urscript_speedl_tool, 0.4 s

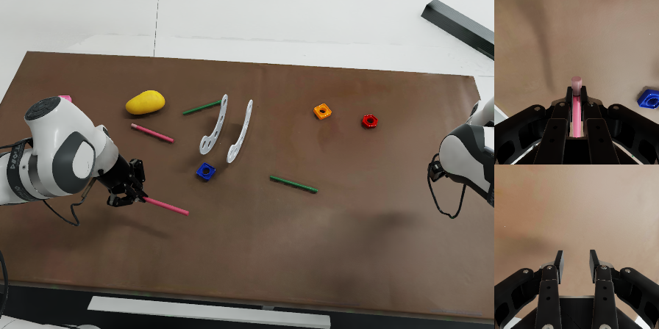R 489 776 404, 2 100 7, 95 -4 30, 35. L -261 834 366, 29 95 -9, 34 -2 94, 11. Camera 929, 1 87 48, 100 -1 0

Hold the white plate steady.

speedl(in_tool([0.047, -0.110, -0.002, -0.07, 0.08, 0.12]), a=5) # right
rq_move(154) # right
speedl(in_tool([0.045, 0.091, -0.050, 0.00, -0.01, -0.02]), a=5) # left
rq_move(254) # left
